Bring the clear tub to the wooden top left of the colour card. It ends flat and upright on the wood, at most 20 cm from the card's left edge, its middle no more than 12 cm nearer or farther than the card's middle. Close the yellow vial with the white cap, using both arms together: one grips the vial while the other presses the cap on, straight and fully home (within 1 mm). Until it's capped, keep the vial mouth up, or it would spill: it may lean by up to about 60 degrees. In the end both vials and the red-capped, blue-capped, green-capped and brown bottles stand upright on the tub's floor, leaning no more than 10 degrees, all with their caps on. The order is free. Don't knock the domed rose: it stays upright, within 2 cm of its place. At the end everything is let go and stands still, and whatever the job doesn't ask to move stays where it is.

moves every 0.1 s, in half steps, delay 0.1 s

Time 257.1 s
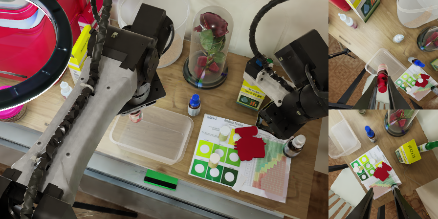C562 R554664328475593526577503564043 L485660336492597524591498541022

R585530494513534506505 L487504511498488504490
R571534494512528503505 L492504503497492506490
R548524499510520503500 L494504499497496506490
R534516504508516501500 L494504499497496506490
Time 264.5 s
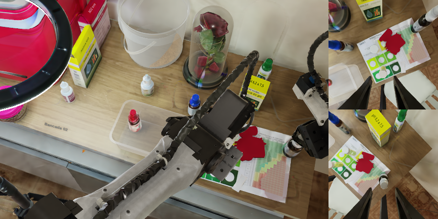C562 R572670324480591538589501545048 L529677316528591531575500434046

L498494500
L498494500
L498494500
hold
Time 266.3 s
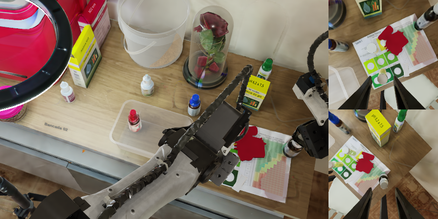C562 R572670324480591538589501545048 L529683316530590533575500434046

L498530500495500506500
L496526500495500506500
L498516500
L498504502
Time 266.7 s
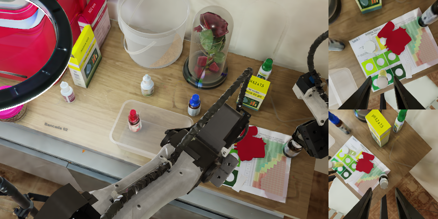C562 R572670324480591538589501545048 L528686316528591531575500433046

hold
hold
hold
L500498502500500500466
L500498502500500500466
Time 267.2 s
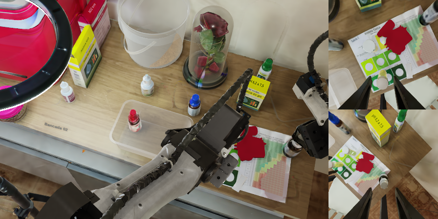C562 R572670324480591538589501545048 L528687316528591531574500433038

L500498502500500500482
L502498500500500500491
L502498500500500500491
L502498500500500500491
L494488495498500502490
L491478489496500504490
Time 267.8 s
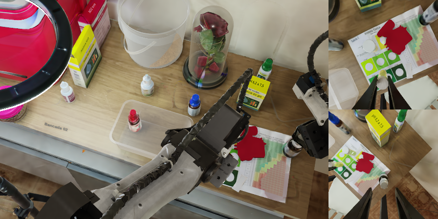C562 R572670324480591538589501545048 L528687316528591531574500433022

L487450492496498504490
L486422496
L479400512500492496490
L467388520505486493490
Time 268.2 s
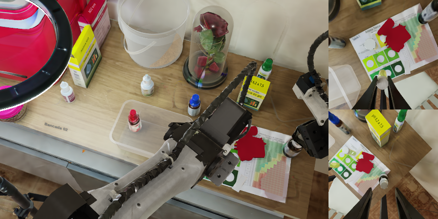C562 R572670324480591538589501545048 L528683315525593528574500433022

L448390534507480491490
L435398541507478493490
L420424547505476494490
L409446552504474496490
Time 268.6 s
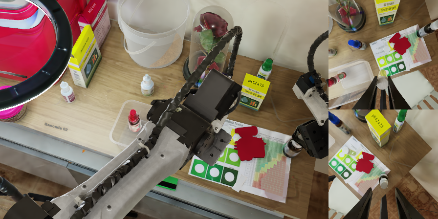C562 R572670324480591538589501545048 L521669322525591533580500440022

L416472545502478498490
L431486536502480498490
L459488523502488498490
L474492515502492498490
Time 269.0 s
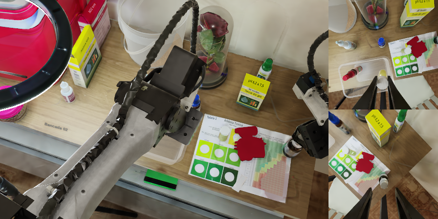C562 R572670324480591538589501545048 L508667330520591535587500451022

L487490509
L493490507
L495490506
L496490504
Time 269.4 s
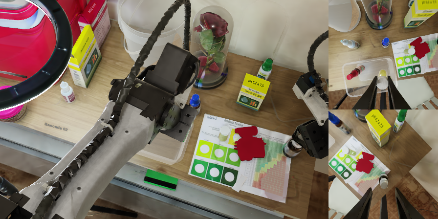C562 R572670324480591538589501545048 L506667331519591536588500453022

L496490504
L496492504
L496490504
L498490504
L500492502
L502492502
L502492500
L502492500
L502492500
L502492500
L502492500
L502494500
L500494500
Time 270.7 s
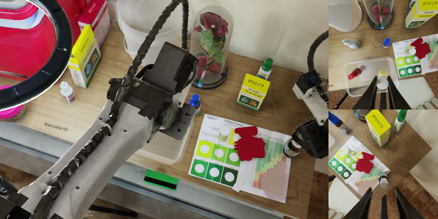C562 R572670324480591538589501545048 L505667331519591536588500453022

L500496500
hold
hold
hold
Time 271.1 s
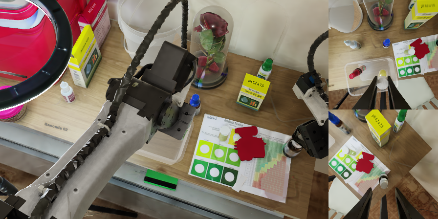C562 R572670324480591538589501545048 L505666331519591537588500453022

hold
L505512509504500498490
L508522517506500497490
L510554519507500495490
L507588513
L504608504
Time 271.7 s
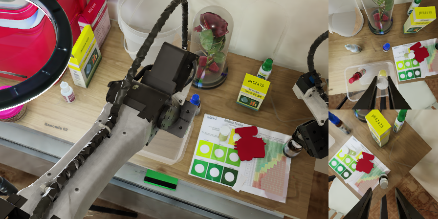C562 R572670324480591538589501545048 L506667333521589541588500453022

L502614502496500502490
L500600500492500503490
L497584494489500505490
L497560494492500503490
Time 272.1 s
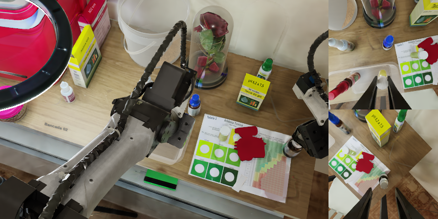C562 R572670324480591538589501545048 L506679333521589540588500453022

L495546491494500503490
L495544491492500503490
L495544489491500505490
L493544489491500505490
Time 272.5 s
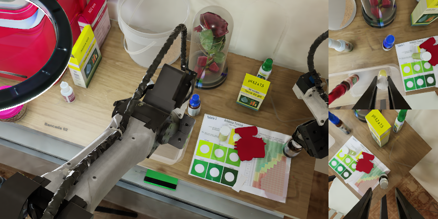C562 R572670324480591538589501545048 L507680334522589541588500453022

L493544489491500505490
L493540489491500505490
L495526491494500503490
L498510496
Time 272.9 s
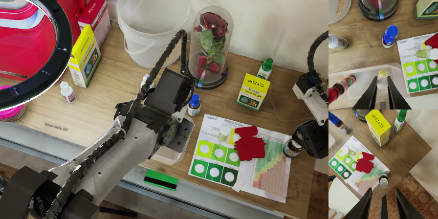C562 R572670324480591538589501545048 L506685333520590538588500453022

hold
hold
hold
L500498500500500500514
L500498500500500500511
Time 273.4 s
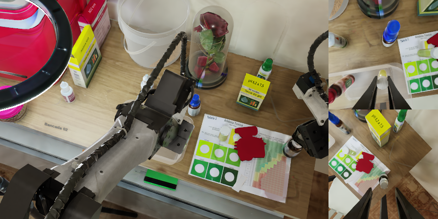C562 R572670324480591538589501545048 L506686332520591537588500453023

L500498500500500500507
hold
hold
hold
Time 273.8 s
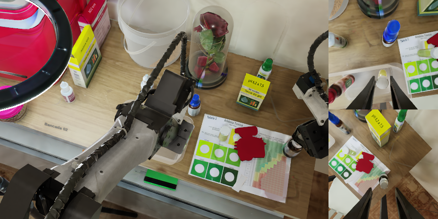C562 R572670324480591538589501545048 L506686332520591537588500453032

L497490494496500502500
L493480487494500503500
L491450487494500503500
L495418491
L506398501
L512392503506500497500
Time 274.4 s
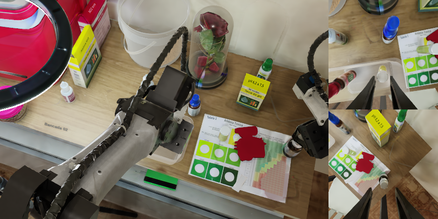C562 R572670324480591538589501545048 L505682331518593533588500453032

L526418503506500497500
L537448496
L569468494502502500508
L597480493502504500508
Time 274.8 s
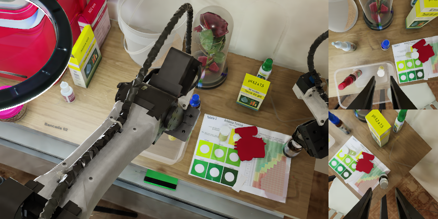C562 R572670324480591538589501545048 L509671333520591536588499453034

L613498495502506500509
L609516494498504502505
L585528498498502502506
L566532504498500502500
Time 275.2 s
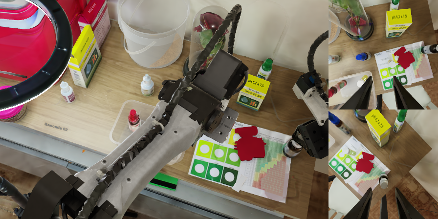C562 R572670324480591538589501545048 L528671332524590536585498447045

L540526503
L528516505502498504500
L518504504
L513496506
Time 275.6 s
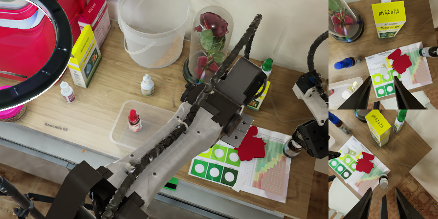C562 R572670324480591538589501545048 L534676332523591534585498447047

L509496505
L507496505
L506498503
hold
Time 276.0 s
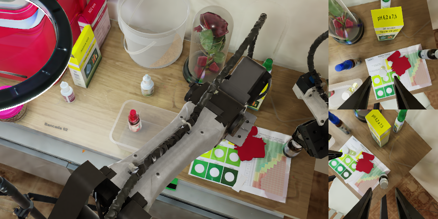C562 R572670324480591538589501545048 L535675332523590536585499447047

hold
L498502498
hold
hold
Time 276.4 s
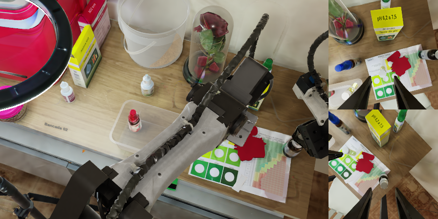C562 R572670324480591538589501545048 L535676332522591536585500448047

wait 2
L504512504502502496500
L507522511505502494500
L507546511
L501568506500500498500
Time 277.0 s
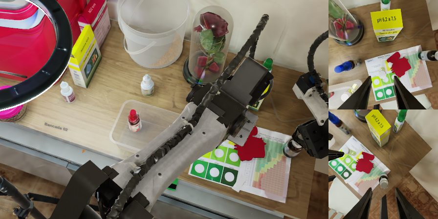C562 R572670324480591538589501545048 L536676333523590537585500448047

L496568500498500500500
L492556497496500502500
L494530499
L498512504
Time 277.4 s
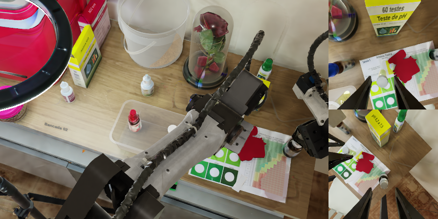C562 R572670324480591538589501545048 L535685332522591535585500448047

L498508502
L496510500
L496510500
L496510500
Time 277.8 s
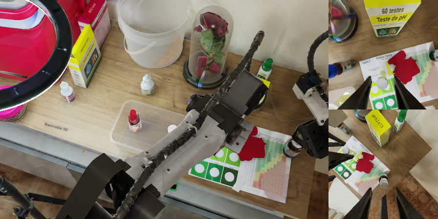C562 R572670324480591538589501545048 L536686333522591536585500448047

L496508498
L498504498
hold
hold
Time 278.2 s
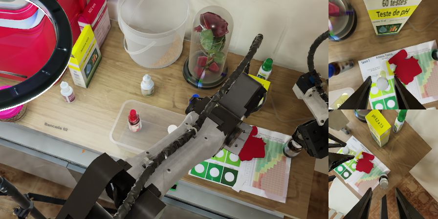C562 R572670324480591538589501545048 L535687332522591536585500448047

hold
hold
hold
L500498500500500500465
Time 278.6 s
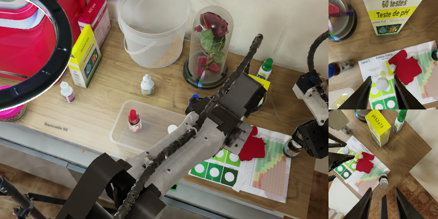C562 R572670324480591538589501545048 L535687332522591536585500448047

L500498500500500500465
L500498500500500500482
L500498500500500500491
L500498500500500500491
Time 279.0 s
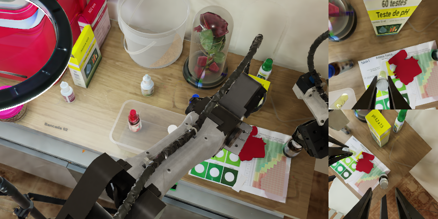C562 R572670324480591538589501545048 L535687332522591536585500448022

L498498500500500500491
L494490495498500502490
L489480491496500504490
L483448490496498504490
L479416490496494504490
L464386500500486500490
L450360510509478493490
L424364513511470491490
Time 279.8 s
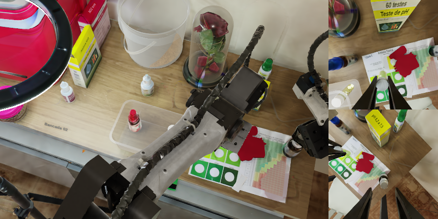C562 R572670324480591538589501545048 L532681331519593532586500449022

L402382515511466491490
L379416516508462497490
L362450512504460500490
L368478511500462504490
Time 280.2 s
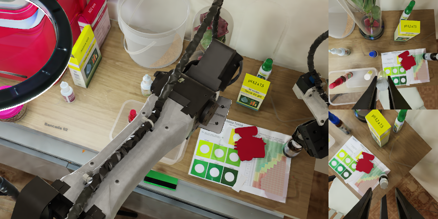C562 R572670324480591538589501545048 L518664334518590540593497464022

L382490509500464504490
L413500506502470502490
L432506500502476502490
L456500501504484500490
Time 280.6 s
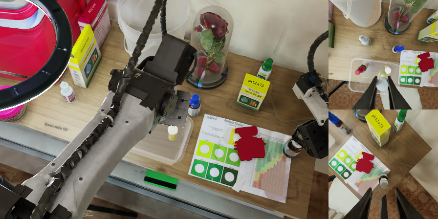C562 R572670324480591538589501545048 L500667335509592539598499481022

L469492505506488501490
L483480508508492499490
L489474509510494499490
L491472507510494499490
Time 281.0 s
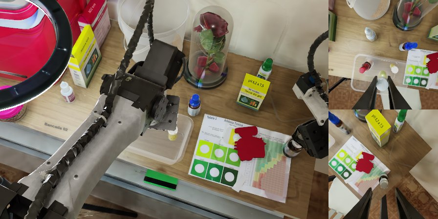C562 R572670324480591538589501545048 L496670335506593537599499485022

L491472507510494499490
L491472507510496499490
L491472507510496499490
L493476505508496499490
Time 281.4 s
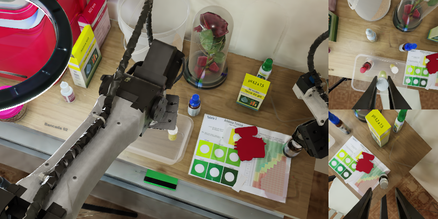C562 R572670324480591538589501545048 L496669335507592539599499486022

L495486506
hold
hold
L500504500
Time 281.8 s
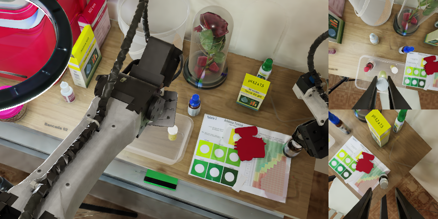C562 R572670324480591538589501545048 L495666336506591542599499487022

L500504500
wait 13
R497510506504500502500 L503514506502500498490
R494520513508500503500 L508524515506500497490
R495544511506498503500 L508554517506500497490
R499564506 L508580517
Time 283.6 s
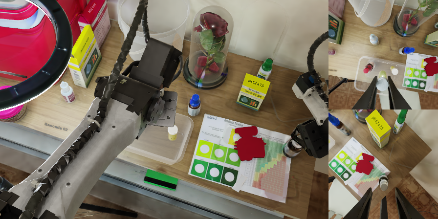C562 R571671325480590539589501545048 L495668336507590543599499487022

R502562498498500500500 L505594513502500500490
R505552494496500498500 L503592508500500500490
R502528500 L501564506500500500490
R502518502 L502542504500500500490
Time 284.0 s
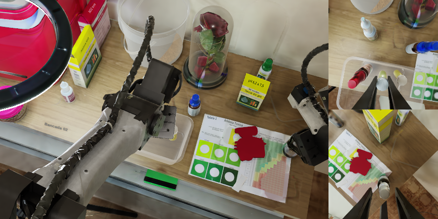C562 R572679324480590538589501545048 L495682336506591541599499487022

R502514500 L503520506
R504516498 L502512504
R504518496 L500510500
R504518496 L500510498
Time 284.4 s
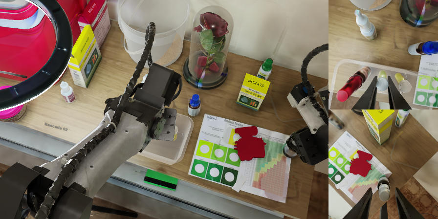C562 R571679324480590539589501545048 L495685337506591542599499487022

R504514496 L498512498
R504506498 L498510498
R502502502 L498510498
L498508498
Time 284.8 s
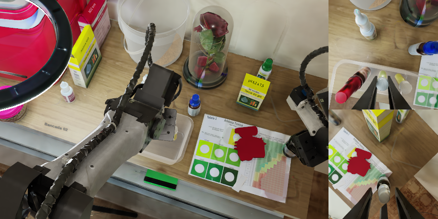C562 R572681324480590538589501545048 L495686337506591542599499487022

hold
hold
hold
hold
R500500498500500500465 L502500500500502500514
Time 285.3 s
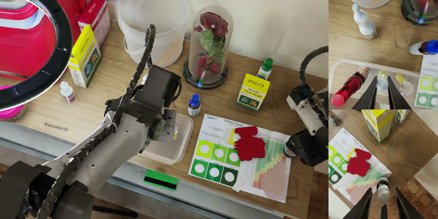C562 R572681324480590538589500545048 L495686336506591541599499487022

R500500498500500500465 L500500500500500500510
R500500498500500500481 L500500500500500500507
R500500498500500500491
R500500500500500500491
